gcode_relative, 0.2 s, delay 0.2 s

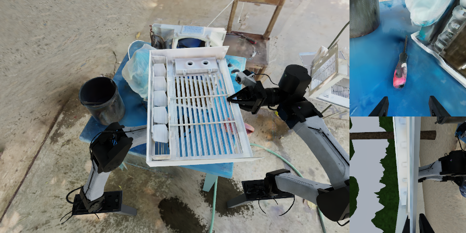R 223 -168 391, -1 100 -2, -2 -2 -100, 11. L 356 96 73, 76 38 -52, 53 -83 17, 52. Camera -110 24 882, 51 -1 -86, -7 -100 -3

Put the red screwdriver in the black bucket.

T1 G91 G1 X0.1 Y-0.5 Z1.4 A-0.1 B0.1 C-0.3 S0.0
T2 G91 G1 X0.1 Y-0.2 Z0.6 A-0.1 B0.1 C0.0 S51.1
